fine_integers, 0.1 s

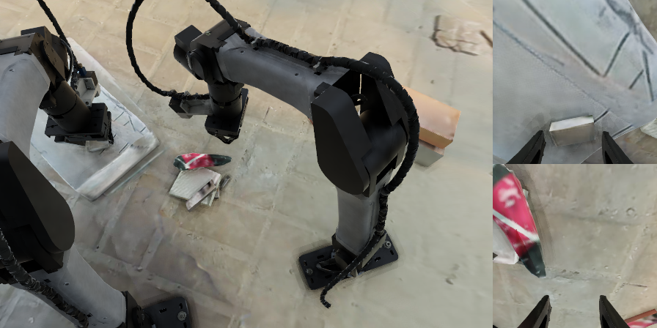R 321 -62 87, -3 -2 -100, 87 -50 -2, 47. L 375 210 98, -1 -1 -100, -26 -97 1, 55. Camera -2 15 697, 36 -13 -92, -31 -95 2
32108,-6178,8737,-27180,-15713,557,4688,37459,21013,9826,31051,-4134,-183,5470

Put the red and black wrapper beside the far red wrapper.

30648,-2193,10432,-26185,-17355,135,4708,37735,21094,10878,31083,-4400,-174,5512
